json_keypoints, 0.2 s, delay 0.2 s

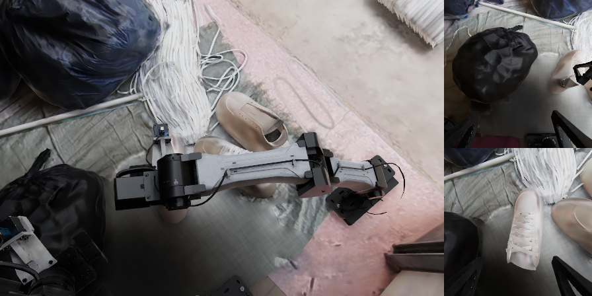R 319 149 168, 48 -3 -88, -46 -86 -22, 95. L 258 373 322, 51 3 -86, -2 -100 -5, 95. Camera 88 157 933, 24 -19 -95, -62 -78 0
{"right": {"points": [261.7, 152.8, 273.1, 345.5, 198.3, 180.4, 292.3, 100.0, 155.0]}, "left": {"points": [196.3, 369.6, 424.7, 256.5, 315.6, 319.1, 259.3, 430.1, 324.4]}}

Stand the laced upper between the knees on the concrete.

{"right": {"points": [259.1, 159.5, 265.7, 345.9, 199.3, 173.1, 291.4, 101.0, 150.6]}, "left": {"points": [196.3, 369.6, 424.8, 256.5, 315.6, 319.2, 259.3, 430.1, 324.5]}}
